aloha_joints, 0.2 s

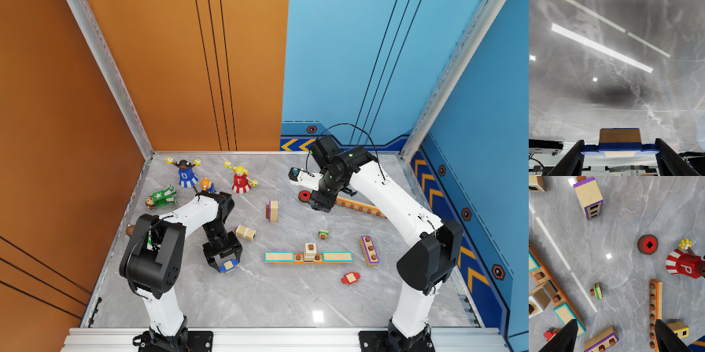R joints 29 107 109 -74 3 -38, 366 -107 198, 28 11 -95, 89 -41 22, 71. L joints -19 103 66 -69 19 -44, 216 176 45, -36 -21 -91, 47 -88 2, 63. Camera -122 63 883, 64 0 -77, 0 -100 0
[-0.328, 1.802, 1.149, -1.203, 0.323, -0.766, 0.68, 0.512, 1.875, 1.902, -1.285, 0.045, -0.657, 0.77]

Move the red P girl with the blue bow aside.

[-0.303, 1.733, 1.162, -1.218, 0.393, -0.557, 0.24, 0.475, 1.881, 1.799, -1.023, 0.096, -0.500, 0.77]
